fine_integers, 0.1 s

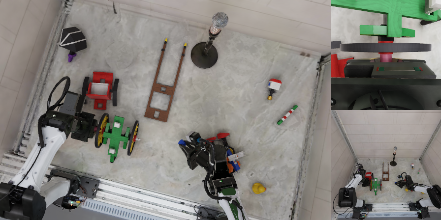R 258 -85 70, 33 76 -57, -75 57 33, 21. L 234 265 89, 2 -26 -97, -100 -1 -2, 20. Camera 236 -15 1139, 13 3 -99, 24 -97 0
25772,-8509,6963,-8462,21561,8664,2117,23431,26474,8941,20959,-20807,2962,1965

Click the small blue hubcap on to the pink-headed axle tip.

25901,-4702,8932,-11503,17672,7943,974,23408,26481,8937,20958,-20807,2953,644
